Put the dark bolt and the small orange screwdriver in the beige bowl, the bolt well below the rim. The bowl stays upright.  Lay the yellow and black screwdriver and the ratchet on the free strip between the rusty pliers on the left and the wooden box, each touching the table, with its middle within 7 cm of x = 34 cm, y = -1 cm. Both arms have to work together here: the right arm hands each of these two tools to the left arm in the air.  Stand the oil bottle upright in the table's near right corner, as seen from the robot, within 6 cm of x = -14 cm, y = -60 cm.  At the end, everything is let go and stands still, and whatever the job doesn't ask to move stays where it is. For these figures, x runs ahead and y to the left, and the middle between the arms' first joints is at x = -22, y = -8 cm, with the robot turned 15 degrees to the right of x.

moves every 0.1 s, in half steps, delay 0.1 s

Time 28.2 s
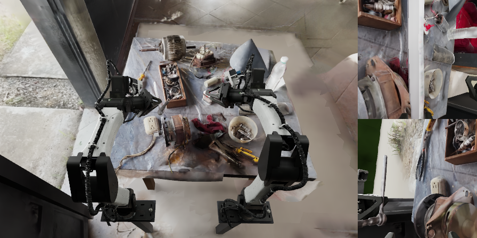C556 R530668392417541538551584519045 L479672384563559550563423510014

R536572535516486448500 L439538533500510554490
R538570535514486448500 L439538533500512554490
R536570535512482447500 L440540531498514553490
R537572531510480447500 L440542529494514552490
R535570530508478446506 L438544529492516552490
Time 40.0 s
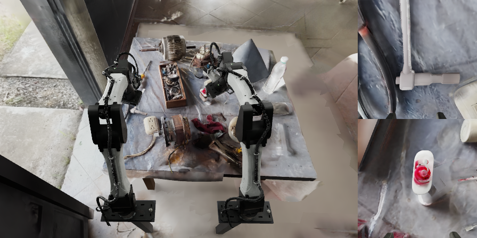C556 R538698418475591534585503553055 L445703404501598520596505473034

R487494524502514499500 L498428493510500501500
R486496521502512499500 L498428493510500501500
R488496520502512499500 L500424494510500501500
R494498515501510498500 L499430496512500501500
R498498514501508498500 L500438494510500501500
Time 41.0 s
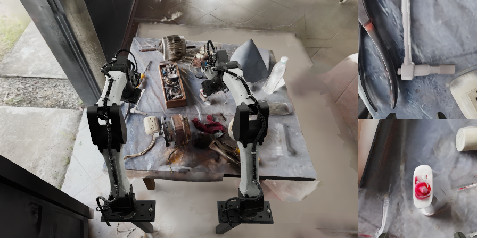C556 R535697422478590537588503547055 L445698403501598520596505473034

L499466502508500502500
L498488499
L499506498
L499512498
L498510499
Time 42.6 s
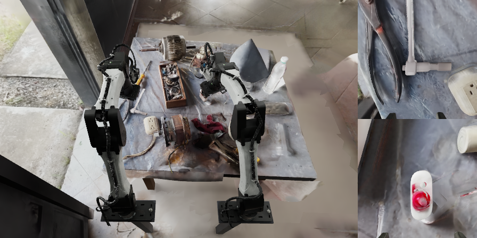C556 R534704425480591536589502546055 L445692403500597525596507473034

R491556526 L500504500
R494534521 L498504499
R495526519 L498504501
R495524517 L499504502
R493526517
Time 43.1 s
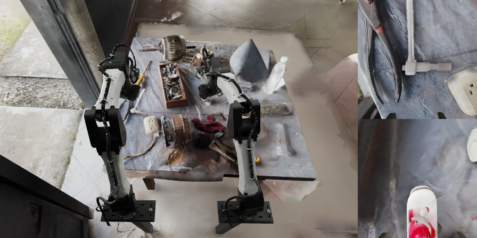C556 R533711428480591536589502546055 L445692403500597525596507473034

R494524515
R493522517
R493518517
R493516517
R495510517
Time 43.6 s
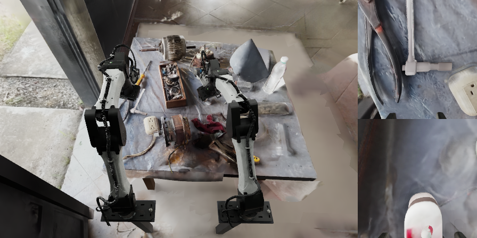C556 R532717428480592535589502546055 L445692403500597524596507473034

R495502517506500502500
R496498515506500502500
R496494514506500502500
R497496510506500502500
R497496510
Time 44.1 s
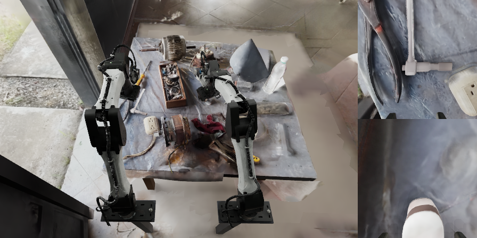C556 R532718429480591535589502546055 L445692403500597524596507473034

R497496510
R498498506
hold
hold
hold
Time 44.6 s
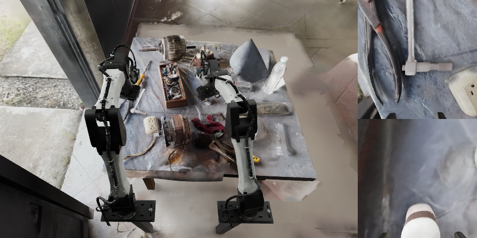C556 R531717431480590537589501546055 L445692403500597524596507473034

hold
R501502496
R501502496
R501502496
R501502496
R501502496
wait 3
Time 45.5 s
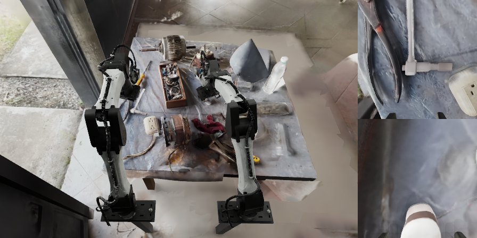C556 R531718431480591537589501546055 L445692403500597524596507473034

hold
hold
R500498500500500500460
R500498500500500500460
R500498500500500500464
R500498500500500500476
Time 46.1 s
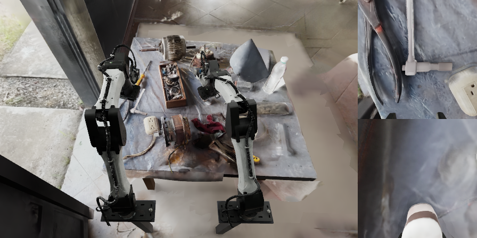C556 R531718431480591537589501546025 L445692403500597524596507473034

R500498500500500500476
R500498500500500500476
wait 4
R504472495 L514488479500498492500
R507448489 L529476460500494485500
R517422482 L543466441500492477505
R525394478 L557450428502492471505
R529372477506500500490 L566436427505492468500
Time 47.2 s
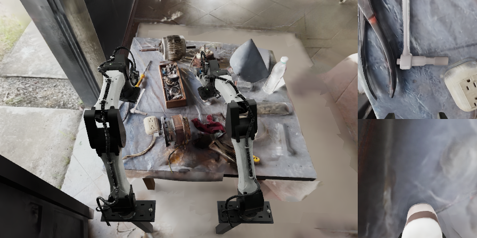C556 R532716428480592533589503545025 L447692398504597522597502477038

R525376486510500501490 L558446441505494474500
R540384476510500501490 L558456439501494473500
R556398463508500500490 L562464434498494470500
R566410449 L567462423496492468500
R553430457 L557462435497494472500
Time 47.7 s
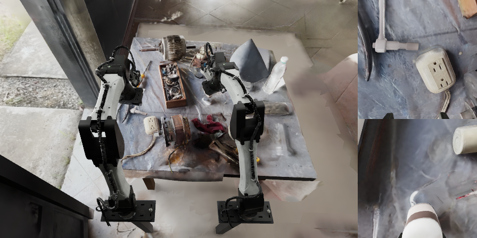C556 R538700423481591537590501544012 L455684389514596524598490481039

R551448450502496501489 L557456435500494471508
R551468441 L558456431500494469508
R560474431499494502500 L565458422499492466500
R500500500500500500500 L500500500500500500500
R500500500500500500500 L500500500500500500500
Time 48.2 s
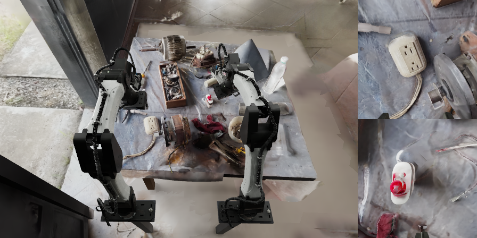C556 R549696414483593533591501542000 L462678380523594525597480485046

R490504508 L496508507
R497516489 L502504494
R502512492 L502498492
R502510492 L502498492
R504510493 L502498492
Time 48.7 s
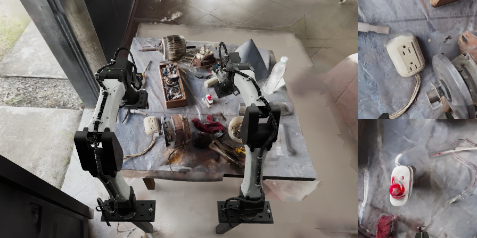C556 R548695415483592535591501542000 L462679381523594524597480485046

R490512491490506497526 L500500492
R474512491486510496526 L500500494
R461522491483516495540 L502496494
R450534495479518492531 L501492498
R463560500483516493519 L500490500
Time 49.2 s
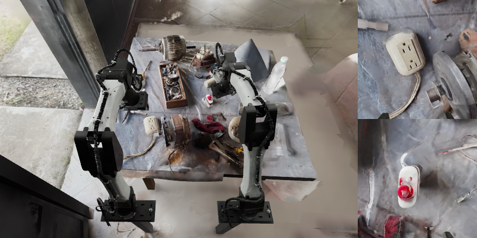C556 R542698414485594530592502538051 L462680380523595523597480486046

R479576507487512494500 L500492500
R498560506491510495500 L501496502
R503562513497506497500
R501560519 L501500504
R501562521 L499500504
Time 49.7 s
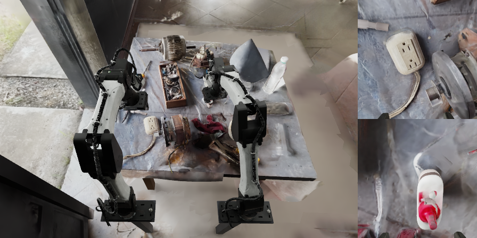C556 R538707414487596525594503535055 L462679380523594524597480485046

R501556521
R502548517
R502542515
R502538515
R501538513
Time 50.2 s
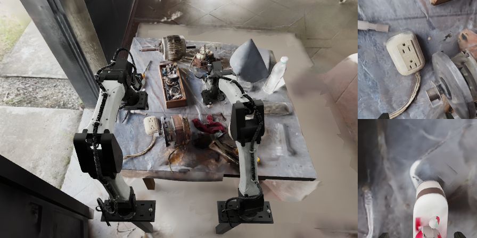C556 R537714417487596526594503534055 L462679380523594524597480485046

R501540511
R504538509
R504538507
R505534505
R505530505
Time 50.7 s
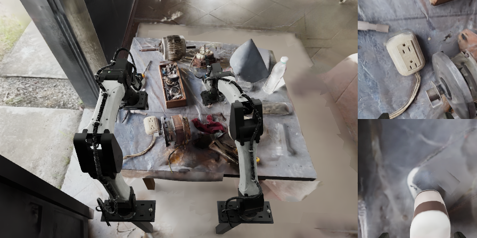C556 R537717418487596527594503534055 L462679380523594525597480485046

R505526504
R505522504
R503522503
R504522501
R504520501
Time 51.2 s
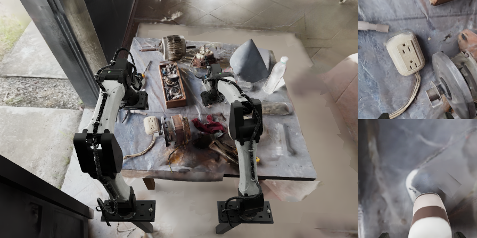C556 R537718418488596526594503534055 L462679380523594525597480485046

R504512501
R502504501
hold
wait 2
R499496504500500500493
R495494509500500500493
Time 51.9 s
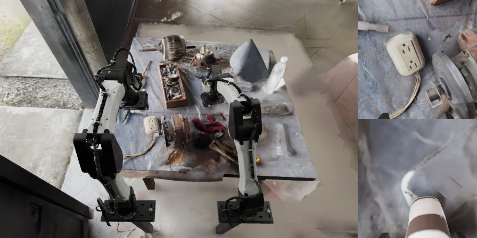C556 R538720418489596526594502533054 L462679380523594525597480485046

R494492513500500500494
R494488513500500500486
R498484508500500500493
R498488499498500499486
R499490498498500499486
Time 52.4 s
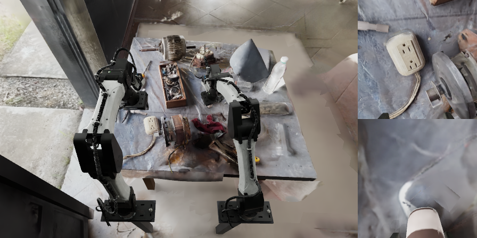C556 R537721421489596527594502533036 L462679380523594525597480485046

R499488498498500499486
R499488498498500499486
R498490499498500499493
R498490499500500500486
R498494499500500500493
